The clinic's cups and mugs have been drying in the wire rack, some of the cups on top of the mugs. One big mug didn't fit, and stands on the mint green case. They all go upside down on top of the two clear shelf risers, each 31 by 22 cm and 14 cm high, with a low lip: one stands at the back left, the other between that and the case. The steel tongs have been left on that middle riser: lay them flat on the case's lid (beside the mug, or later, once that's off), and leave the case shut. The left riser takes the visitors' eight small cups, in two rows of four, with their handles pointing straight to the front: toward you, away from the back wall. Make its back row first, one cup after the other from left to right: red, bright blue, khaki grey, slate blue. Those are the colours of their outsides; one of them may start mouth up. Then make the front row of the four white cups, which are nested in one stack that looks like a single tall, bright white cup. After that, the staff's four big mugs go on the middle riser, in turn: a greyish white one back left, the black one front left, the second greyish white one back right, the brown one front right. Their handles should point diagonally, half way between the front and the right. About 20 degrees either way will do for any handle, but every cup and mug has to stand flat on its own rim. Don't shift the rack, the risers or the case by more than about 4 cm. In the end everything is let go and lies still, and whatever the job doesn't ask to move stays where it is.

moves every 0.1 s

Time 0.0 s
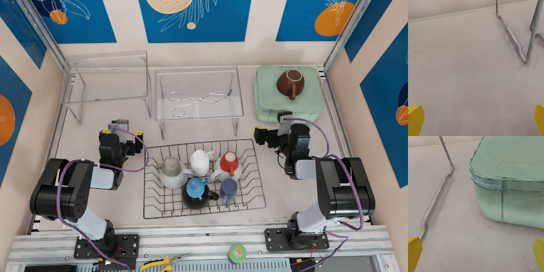C561 R561722387472542586596517523093 L426725382496540592599512499093

L499499483494499500500
L498498466488498500500
L504478468490496497500
L509461479495494494500
L523462485490492491500
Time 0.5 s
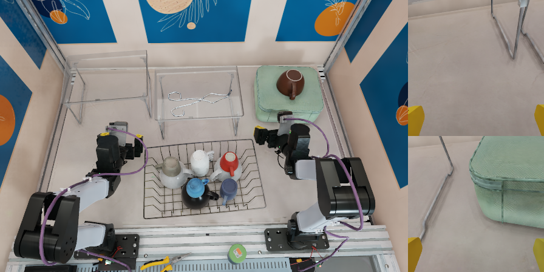C561 R561722387472542586596517523093 L430716374497545589600509499093

L534464488485490490500
L548468487482489490500
L552475484481488492500
L553483479482487495500
L552488477483486499500
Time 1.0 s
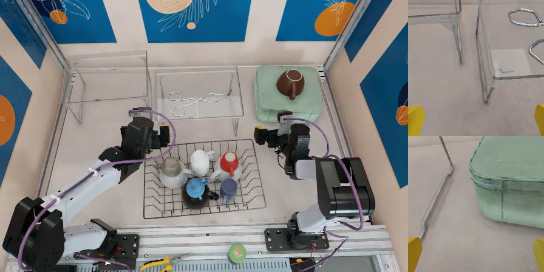C561 R561722387472542586596517523093 L458701372503559581600496499093

L552492473487486502500
L552491472492487504500
L550492468497488506500
L549493467500488507500
L547495464504490508494
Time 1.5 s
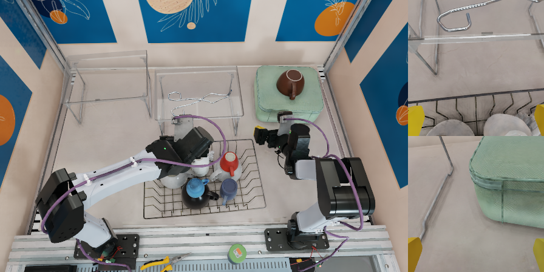C561 R561722387472542586596517523093 L488700359501567574600498501092

L546495462507491508494
L543496458510493508500
L542496457513495507500
L537496459514497506500
L533497461515499505500
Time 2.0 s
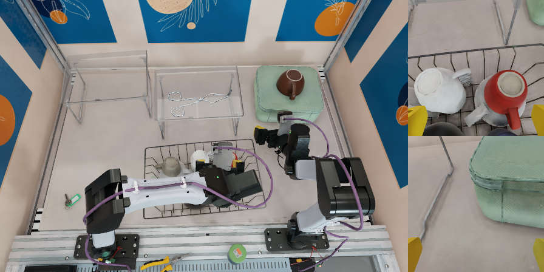C561 R561722387472542586596517523093 L514702339500561579600502498088

L527499475512499502500
L524501487509500499500
L512504506505499498500
L505507519503498498500
L501504519503498499500
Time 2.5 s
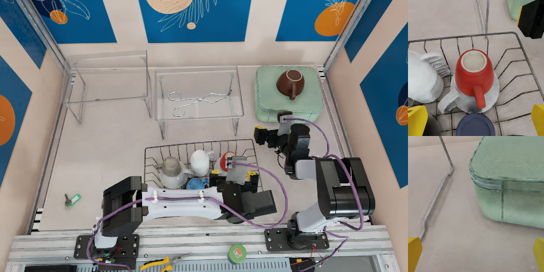C561 R561722387472542586596517523093 L523705335505558582600497496088

L497505514503499502500
L497505506502500504500
L496504502502500505500
L496503502502500505500
L496503502502500505500
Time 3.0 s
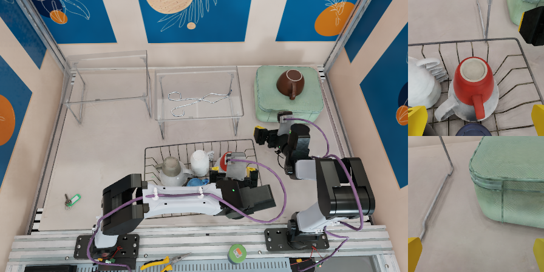C561 R561722387472542586596517523093 L523706337505557582600496497088

L495503502501500505500
L496503502501500504500
L496502501501500504500
L496501501501500503500
L497500501
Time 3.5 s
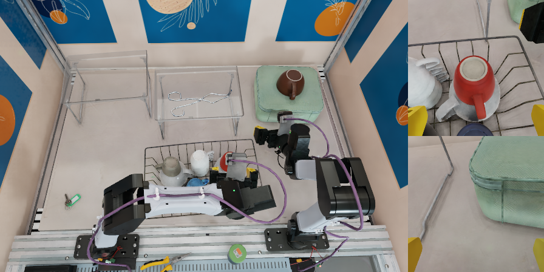C561 R561722387472542586596517523093 L523706337504557582600498496088

L497500501
L497500501
L498500500
hold
hold
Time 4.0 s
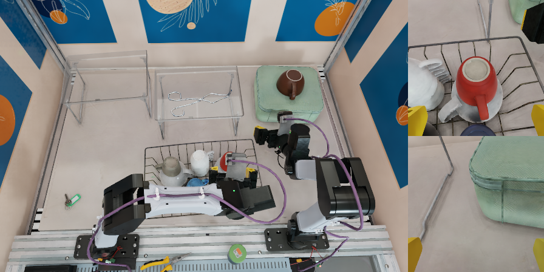C561 R561722387472542586596517523093 L522706337503556583600500496088

hold
hold
hold
L503508508
L506516515500501499500
L505520520
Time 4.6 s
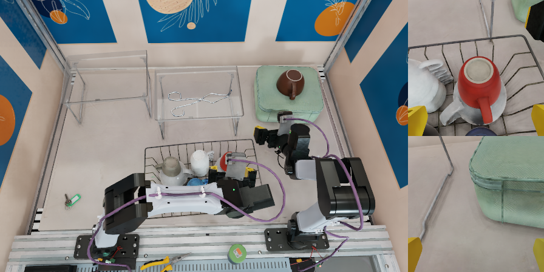C561 R561722387472542586596517523093 L521709339501556583600503496088

L506520522
L509514520499501496500
L512510519499502494500
L512508517499502494500
L511506516499502494500
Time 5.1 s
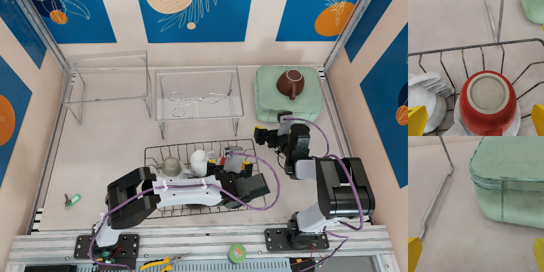C561 R561722387472542586596517523093 L520714347499555583600505498088

L509505515499502494500
L506504514499501495500
L506504509498501495500
L508502504498501495500
L510502501498502495500
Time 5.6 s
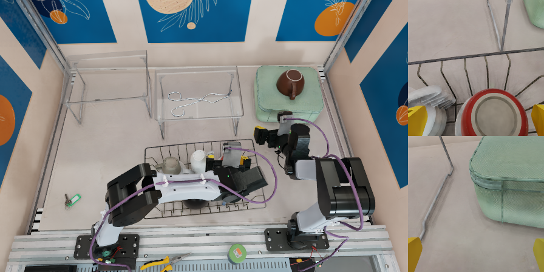C561 R561722387472542586596517523093 L519715351498555584600505499088

L510502500498502495500
L510501500498502495500
L510501500498502495500
L509501500498502495500
L507500500499501496500
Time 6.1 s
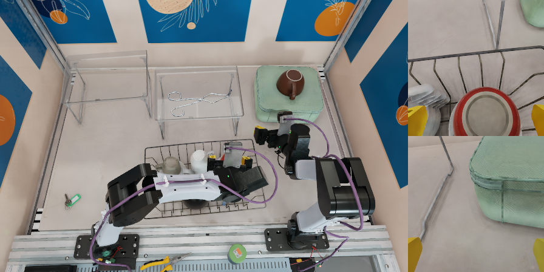C561 R561722387472542586596517523093 L521716351501556583600502497088

L504500500
hold
hold
hold
hold
hold
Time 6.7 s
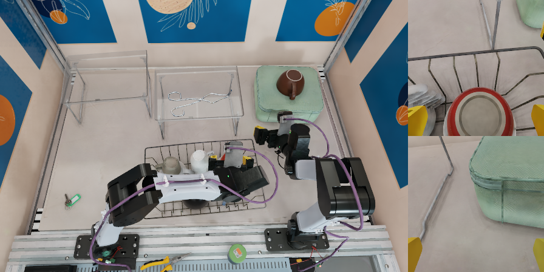C561 R561722387472542586596517523093 L522716351503556583600500497088

L499500500500500501460
L499500500500500501460
L499500500500500501460
L499500500500500501460
L499500500500500501460
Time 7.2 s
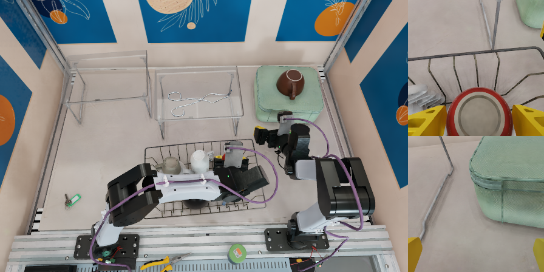C561 R561722387472542586596517523093 L522716351503556583600500497055

L499500500500500501460
L498494501501499500490
L497489502
L496468502502499500490
L495448503502499499490
L492431511500501500490
L488420520498503499490
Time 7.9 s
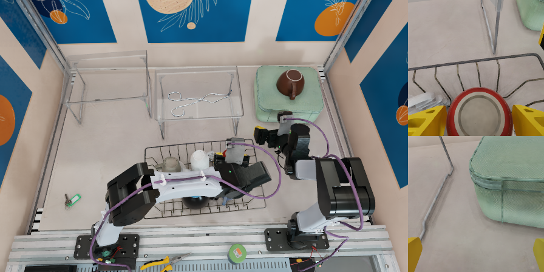C561 R561722387472542586596517523093 L522710353501558582600504497055

L480414533496505498490
L475412542494505497490
L471423551494506496490
L470436555493507497490
L466453557493508498490
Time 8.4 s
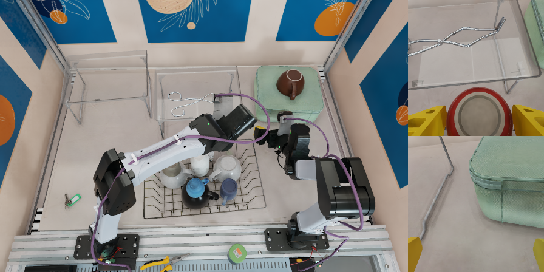C561 R561722387472542586596517523093 L511687376501565576600501497055

L466462560494509497490
L465470561496509496490
L464478562496510496490
L462481561499511496490
L461478561502511494490
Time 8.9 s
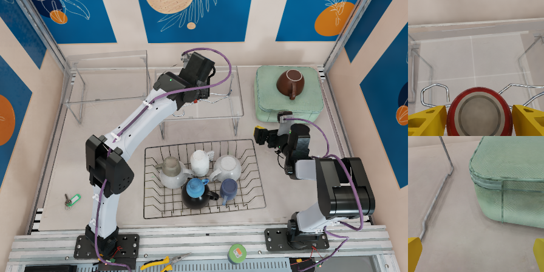C561 R561722387472542586596517523093 L489681403504570571600499496055

L458475560506511493490
L457471561509511492490
L454472559511511493490
L452472558513511493490
L449473554515511494490
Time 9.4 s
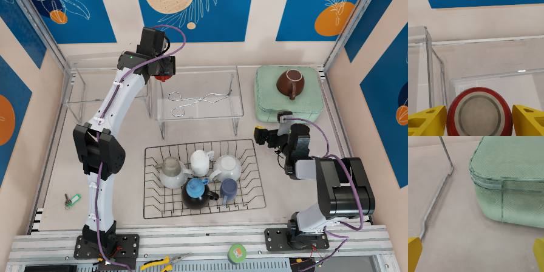C561 R561722387472542586596517523093 L464682424507571570600496494055

L446474551516512495490
L443473546517512496490
L441471544518512497490
L439471539519511498490
L437470535520511499490
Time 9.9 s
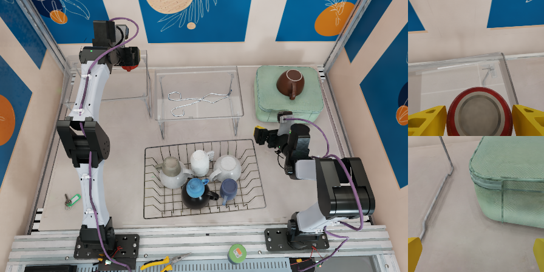C561 R561722387472542586596517523093 L428686440510567574600494492055

L436471528520511500490
L434470525521512502490
L435468519522512503490
L436467515522512504490
L444466510521511504490
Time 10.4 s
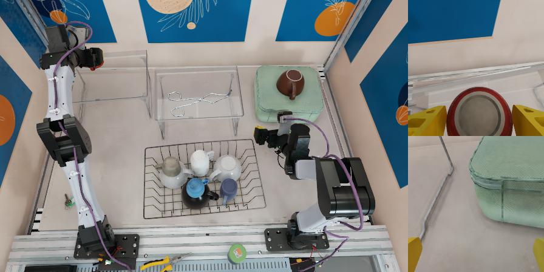C561 R561722387472542586596517523093 L393689444510561579599496490055

L452465509521510505490
L471457504521508506490
L487448501521506506490
L504455503519507505490
L516455504517507504490
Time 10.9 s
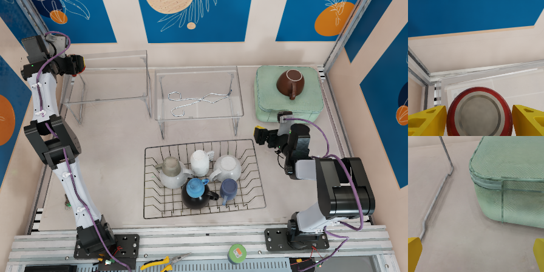C561 R561722387472542586596517523093 L377696442509558581600498490055

L519445505519508505490
L518444504519507504490
L511473501509503502490
L504501498499500500490
L504500498
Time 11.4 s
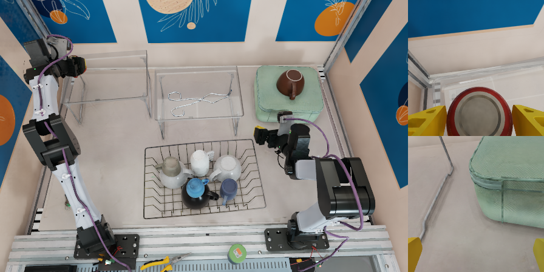C561 R561722387472542586596517523093 L378697442508556582599500490055

L505499498
L506498499
L507499499
L506498498
L506498498
L506499498
L505499498
L505499498
L505498498
L505499498
L505499498
L504499499
L503499499
L503498499
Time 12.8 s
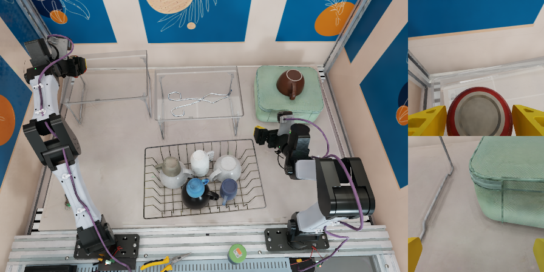C561 R561722387472542586596517523093 L378697442508556582600500490055

L502498499
L502498499
hold
hold
hold
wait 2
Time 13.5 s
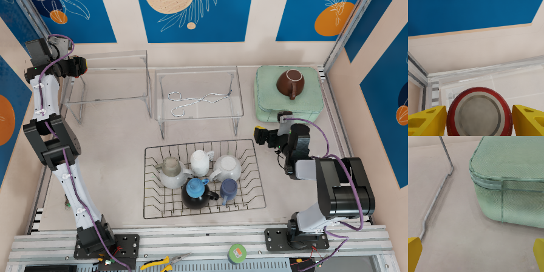C561 R561722387472542586596517523093 L379697442509557582599500490055

L495477504509500502519
L491455508516500505519
L491453507516500505517
L491449508517500506500
L493429499518501506500
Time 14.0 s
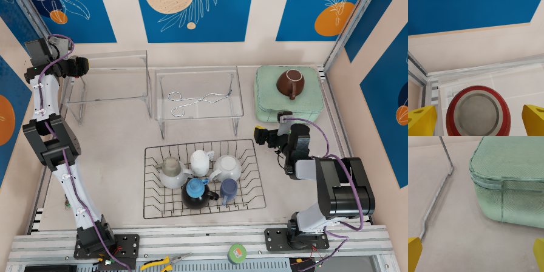C561 R561722387472542586596517523093 L379696441509557582599500490072

L493411490518501507500
L495419481515502506500
L496434474512502504500
L505448479510504504500
L516465486507506504500
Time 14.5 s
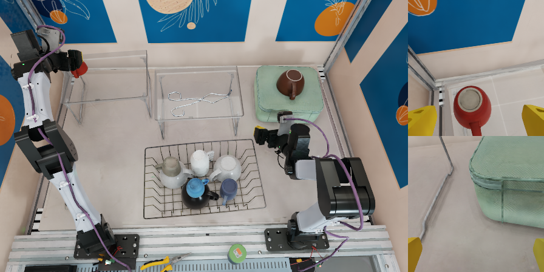C561 R561722387472542586596517523093 L381678433509553584599503488072

L530479494504508506500
L541489495501509507500
L560491494499512508500
L568487492500514509500
L570485487501515510500
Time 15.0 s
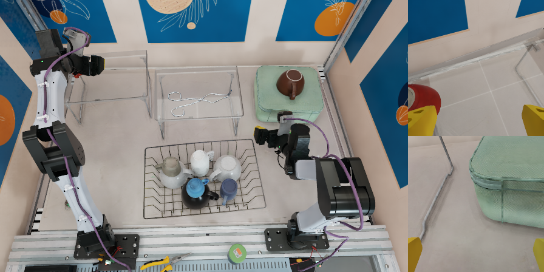C561 R561722387472542586596517523093 L405681429520562576596503472072

L568485484501516510500
L565487479501516509500
L564490477501517509500
L563494471500517509500
L562494469500518509500
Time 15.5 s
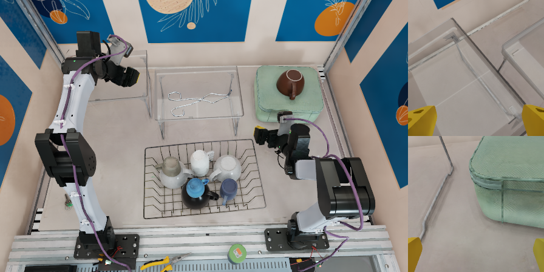C561 R561722387472542586596517523093 L437683417533571562585506447072

L560494464501518509500
L558494462501519509500
L554495456501519509500
L552495455501520509500
L548498449501520510500
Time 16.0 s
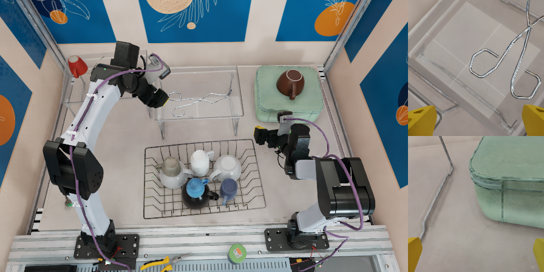C561 R561722387472542586596517523093 L464686396541581543565508424072

L545499447501521510500
L539501442500522510505
L536501440500523510505
L529502437501523510505
L526503434501524510500
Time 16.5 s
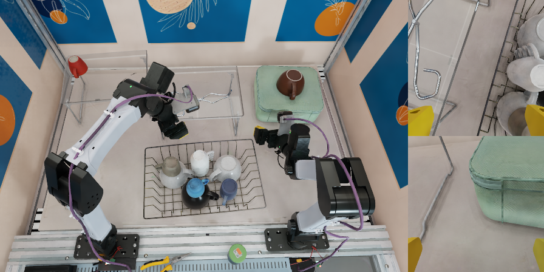C561 R561722387472542586596517523093 L483689367540589522535508407078

L519504432501525510500
L515504432501526510500
L509506435501526510500
L505507437502526510500
L503511451501521508500
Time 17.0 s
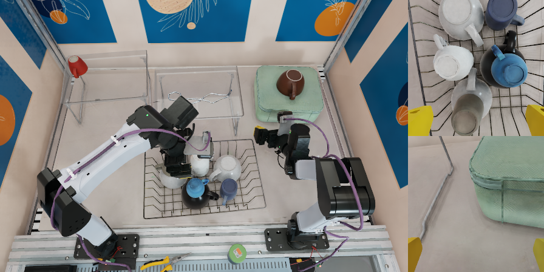C561 R561722387472542586596517523093 L489693335531595504497505400078

L503514463500516506500
L503523480498509505500
L503530490497504505500
L504522500
L507512507
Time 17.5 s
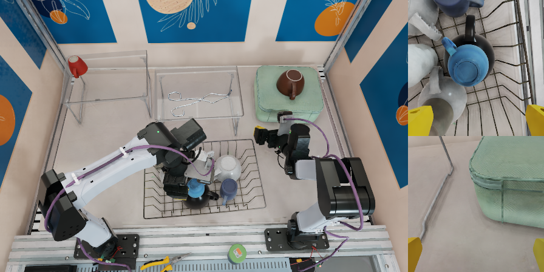C561 R561722387472542586596517523093 L487700324521598494485497401078

L510505511503499497500
L510504511503499497500
L510504511503499497500
L509504510502499497500
L507504509
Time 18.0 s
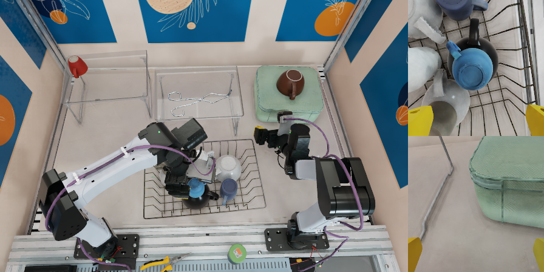C561 R561722387472542586596517523093 L489701325523597496485499401078

L504504506
L502502503
hold
hold
hold
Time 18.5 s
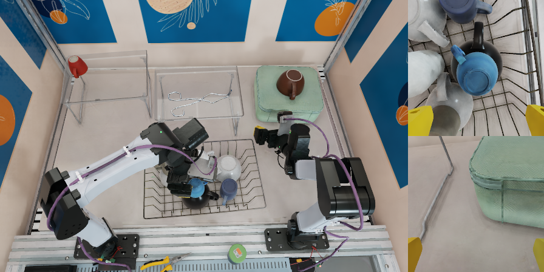C561 R561722387472542586596517523093 L490702326524597497485500401078

hold
hold
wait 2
L504509501500499500500
L508519503
L509524503
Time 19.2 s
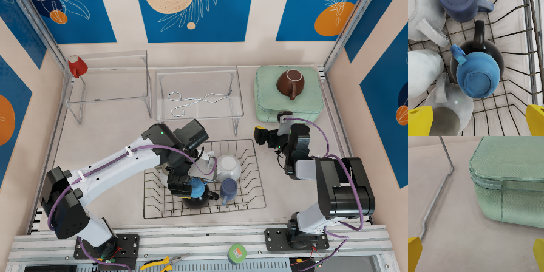C561 R561722387472542586596517523093 L490705326523597496486499401078

L509523503
L508517503502498499500
L509514503502498498500
L509514502502498498500
L508516501
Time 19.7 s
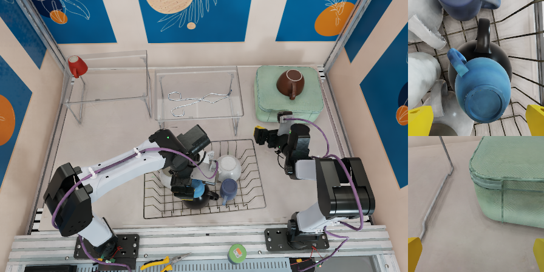C561 R561722387472542586596517523093 L491713327523597496487499401078

L508514500
L509512500
L508509499
L505509497501500499500
L503506497
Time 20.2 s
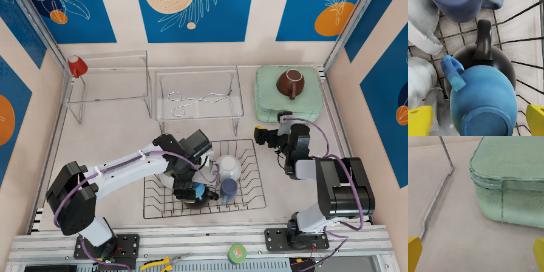C561 R561722387472542586596517523093 L492718327524597496487499401078

L503503498
L504500499
L504500499
L503500498
hold
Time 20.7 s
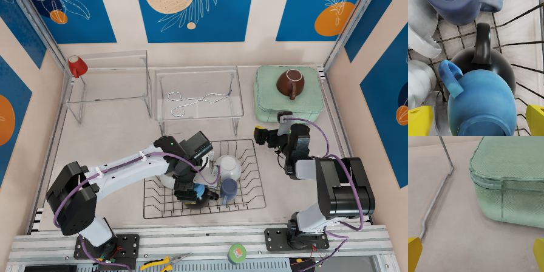C561 R561722387472542586596517523093 L494718326524597496486500401078

hold
hold
hold
L499500501500500501460
L499500500500500501460
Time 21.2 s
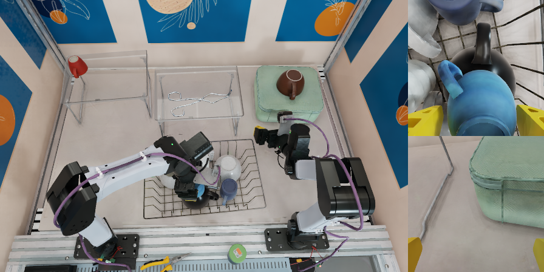C561 R561722387472542586596517523093 L493718326524597497487500401058

L500500500500500501460
L500500500500500500460
L500500500500500500460
L500500500500500500460
L498497500
L497494499499500501490
L495477498500499501490
